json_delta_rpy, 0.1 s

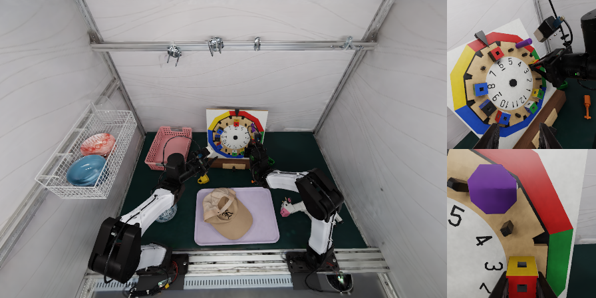R 500 -101 200, 100 -6 -7, -6 -100 -1, 25. L 364 103 265, 68 -73 -9, -71 -61 -35, 35. Camera -121 64 881, 64 -1 -77, -2 -100 0

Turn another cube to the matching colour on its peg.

{"right": {"position": {"x": -8.1, "y": 1.6, "z": 1.0}, "rotation": {"roll": 0.8, "pitch": 0.0, "yaw": 0.8}, "grip": 0.17}, "left": {"position": {"x": -4.4, "y": -5.9, "z": -4.7}, "rotation": {"roll": -3.9, "pitch": 3.3, "yaw": -4.5}}}
